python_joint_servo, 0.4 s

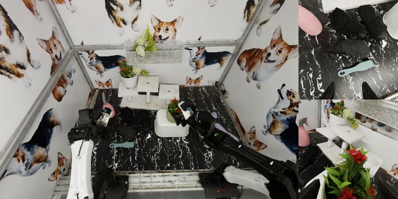R joints 35 60 38 12 4 -15, 313 -92 271, 84 52 -17, 55 -79 27, 89. L joints 12 55 61 -66 18 27, 228 299 225, 53 -20 -83, -35 -94 1, 39. Camera -125 72 885, 64 0 -76, -3 -100 -2
right.servo_j([0.609, 1.045, 0.657, 0.216, 0.074, -0.256])
right.gripper.move(0.089)
left.servo_j([0.210, 0.968, 1.072, -1.159, 0.311, 0.475])
left.gripper.move(0.039)

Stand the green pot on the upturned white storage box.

right.servo_j([0.613, 0.866, 0.680, -0.019, 0.067, -0.255])
right.gripper.move(0.090)
left.gripper.move(0.040)
